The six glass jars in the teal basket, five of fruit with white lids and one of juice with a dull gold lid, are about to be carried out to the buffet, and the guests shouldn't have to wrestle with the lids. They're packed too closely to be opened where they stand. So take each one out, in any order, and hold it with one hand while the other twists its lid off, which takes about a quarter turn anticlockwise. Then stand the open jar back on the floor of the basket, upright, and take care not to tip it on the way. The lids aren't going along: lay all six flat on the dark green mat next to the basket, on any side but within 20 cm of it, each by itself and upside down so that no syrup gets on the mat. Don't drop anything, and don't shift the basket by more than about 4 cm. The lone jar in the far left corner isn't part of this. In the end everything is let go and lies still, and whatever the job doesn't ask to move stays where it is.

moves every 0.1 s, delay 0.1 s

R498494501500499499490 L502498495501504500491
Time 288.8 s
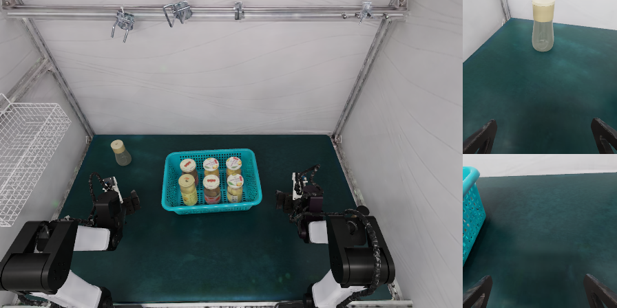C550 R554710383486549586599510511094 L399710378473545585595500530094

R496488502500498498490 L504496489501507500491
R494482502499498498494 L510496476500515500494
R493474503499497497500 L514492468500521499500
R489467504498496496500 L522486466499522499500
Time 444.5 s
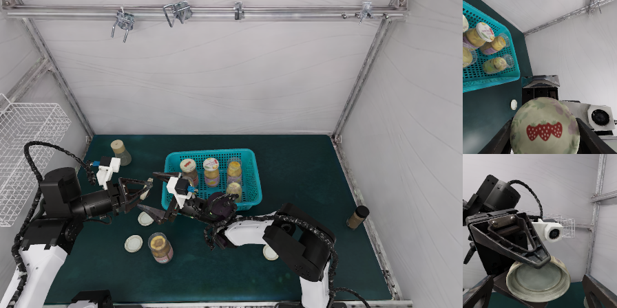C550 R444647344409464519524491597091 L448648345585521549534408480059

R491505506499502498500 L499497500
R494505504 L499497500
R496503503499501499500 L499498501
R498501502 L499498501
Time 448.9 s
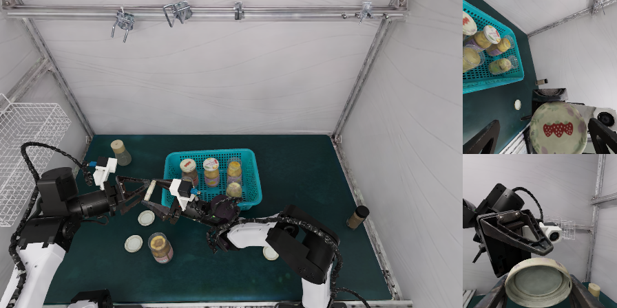C550 R449646342410462519524492597059 L445650345583525550539410480088

R542518494492500494490 L504529493500498515500
R541526497488502489490 L506534491502498519500
R539532499485503485490 L507537490502499522500
R531531500485503485490 L504532492503499520500
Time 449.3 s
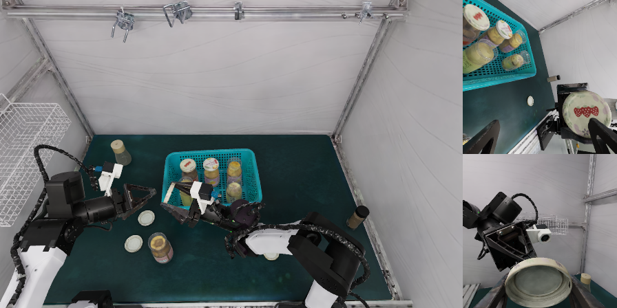C550 R463648341409469526528497596059 L448659341578539549554419478088

R531535502483503483490 L501531492503499521500
R531544502481503481490 L498532491504499522500
R528546503481503481490 L498528491504499519500
R530547501480503481490 L496528491505500520500
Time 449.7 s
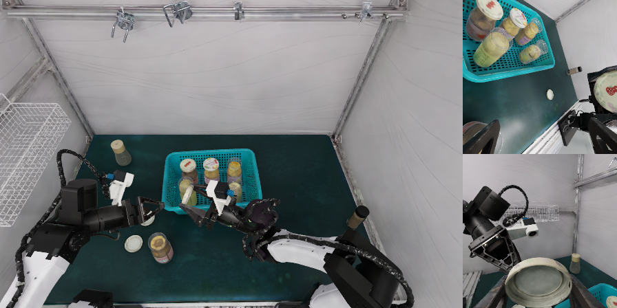C550 R474652342408482535535504594059 L449668338570552550569432475088

R532550500479503479490 L495528491505501521500
R528549499480503481490 L495523493504501518500
R531550498480503479490 L493523491505502520500
R533553497479503477490 L491524490506502521500
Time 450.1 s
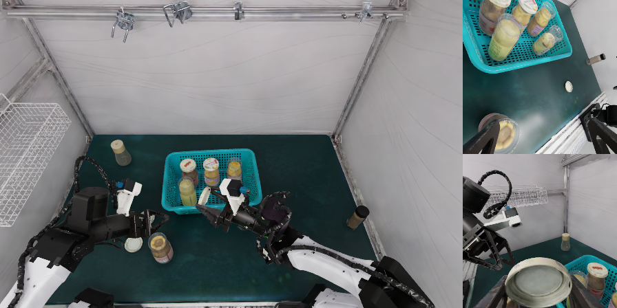C550 R484657343409498542542511590059 L448675335561562550579447469088

R528549497481502479490 L493520491505503517500
R531545494481502480490 L491520491506503519500
R533542494480501480490 L489521491507504521500
R541538495479503480490 L488522489508505524500
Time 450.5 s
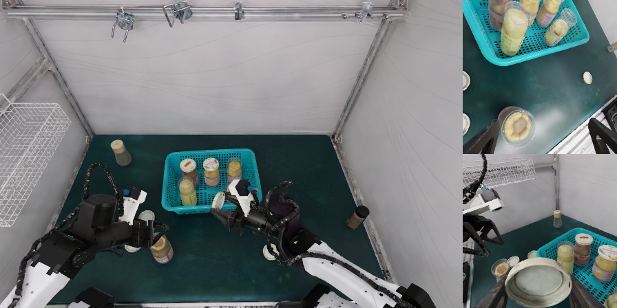C550 R495665344414520548551516585059 L447681331551570550585465461088

R543533493480503480490 L485522489508505524500
R530531488483500484490 L486516494506503519500
R530535486481499484490 L484515495507503519500
R533537486480500484490 L484515495508504520500
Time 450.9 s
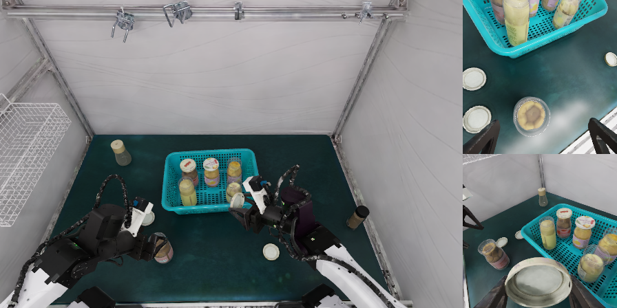C550 R506670345422538550559519578059 L444685328541574553587485453088

R529529489483500487490 L487513495506504516500
R529528488483500487490 L492514499507503513500
R529532487482499486490 L497514503508503510500
R526530488483500488490 L500512504508503508500
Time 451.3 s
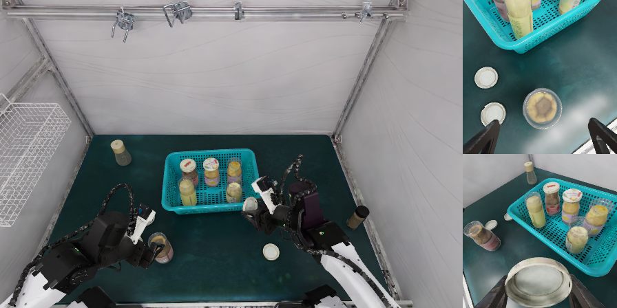C550 R516675346431552550566519572059 L442690326534577553585498448088

R528533488482500487490 L503516511508501503500
R530534487482501487490 L506521517507498500500
R529530489484502488490 L507522517506498498500
R530532490484503487490 L508516514505498497500
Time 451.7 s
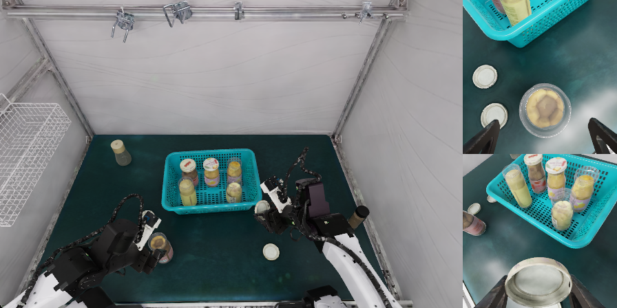C550 R526682346441566546573519566059 L442699327531579554584504446088

R532535490483504486490 L508507513505499496500
R530532492484504487490 L507502511505499496500
R530535491483504486490 L507496509504498494500
R529537490483505486490 L509490508503498493500
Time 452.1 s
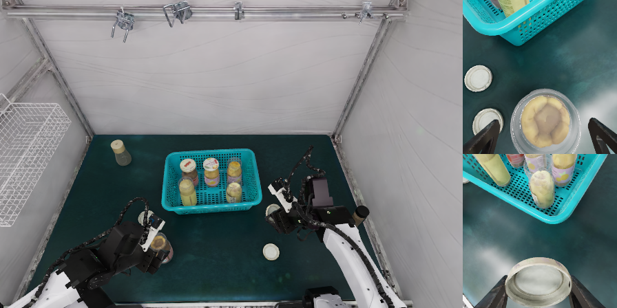C550 R536691347455580541580515558059 L444702329532577555584504446088

R525533490484504488490 L508488507503497492500
R525537487483504489490 L507490506502497493500
R524540485483504489490 L506490506502497494500
R524543484482505489490 L506491506502498494500
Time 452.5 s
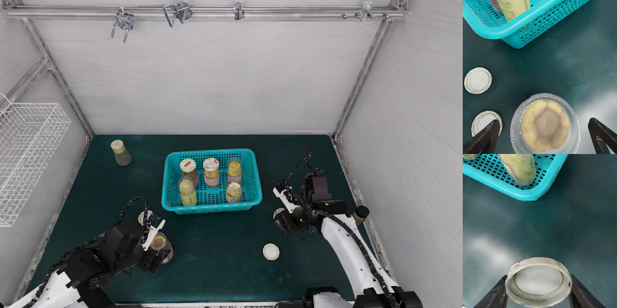C550 R543698348466587535584512552058 L444701329532576556584503446088

R525547485481507488490 L506491505502498495500
R526550486481509488490 L506491505502498495500
R522543487484509490490 L505491505502498495500
R517540489484510489490 L505491505502498495500
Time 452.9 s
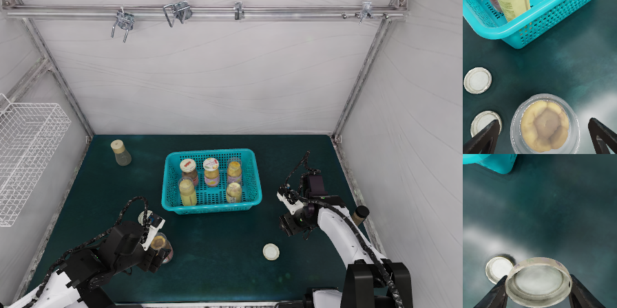C550 R550710349481595525590506544058 L444701329533576556584503447088

R513537491484510488490 L506491505502498495500
R509532490485508490490 L506491505502498495500
R505527489486507491490 L505491505502498495500
R503521490488507493490 L505491505503499495500
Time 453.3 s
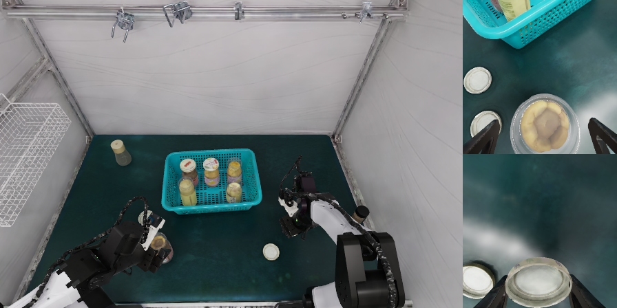C550 R553719349494599516593500537058 L444701329533576556585503447088

R501520490488507494490 L506491505503499495500
R501518487488506495490 L506491505503499495500
R500516485488504496490 L505491505502498495500
R498514484489502497490 L505491505502499496500
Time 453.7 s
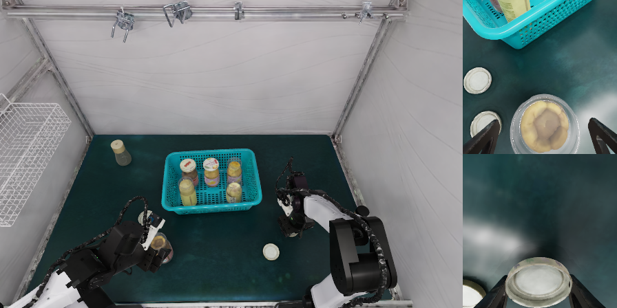C550 R553722350500599511594497534058 L444701329533576556585503447088

R498513483489501499490 L505491505502499496500
R499511479488500499490 L505491505502499496500
R500509476488499500490 L505491505502498495500
R500507475488499500490 L505491505502499495500
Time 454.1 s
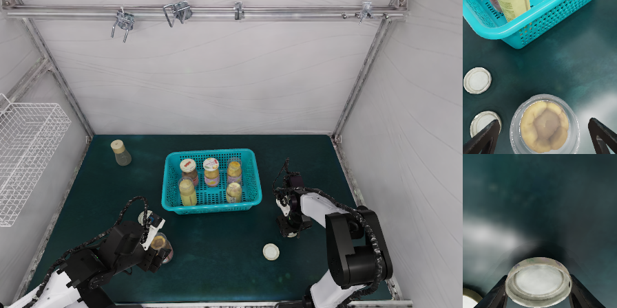C550 R553724350501600510594496534058 L444701329533576556585503447088

R500507474488499500490 L505491505503499495500
R500507474488499500490 L505491505503499496500
R500507475488499500490 L505491505503499496500
R499507476489499500490 L505491505503499496500
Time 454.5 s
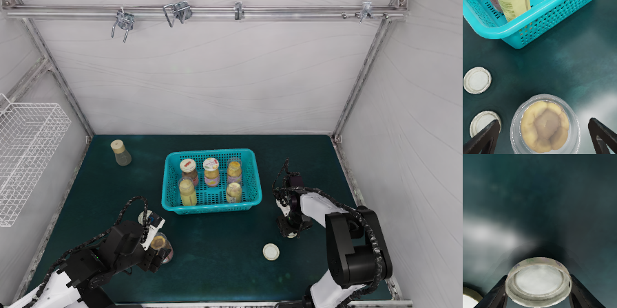C550 R553724350501600508594496534058 L444701329533576556585502447088

R499507477489499500490 L505491505503499496500
R499507477489499500490 L505491505503499496500
R500507477489499500490 L505491505503499496500
R500507477489499500490 L505491505503499496500
R500507477489499500490 L505491505503499496500
R500507477489499500490 L505491504502499496500
R500507477489499500490 L504492504502499497500
